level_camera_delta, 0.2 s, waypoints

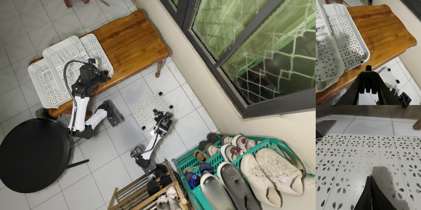R -39 1330 181, -57 58 59, 73 4 68, 0. L -364 812 379, 10 71 70, 98 -18 4, 31. Camera 1402, 0 98 19, 100 0 0

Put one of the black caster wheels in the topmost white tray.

R499526485490503495500 L466476523510486504469
